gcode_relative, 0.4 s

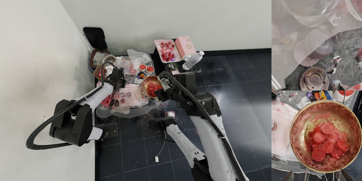R 233 -186 195, 45 17 -87, 35 -94 0, 60. L 386 70 26, 44 -16 -88, -35 -94 -1, 60. Camera 112 2 654, 28 -8 -96, -11 -99 5

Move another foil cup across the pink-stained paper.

T1 G91 G1 X0.0 Y0.0 Z0.0 A0.0 B0.0 C0.0 S60.2
T2 G91 G1 X3.3 Y-0.9 Z-6.6 A0.0 B0.0 C0.0 S60.0
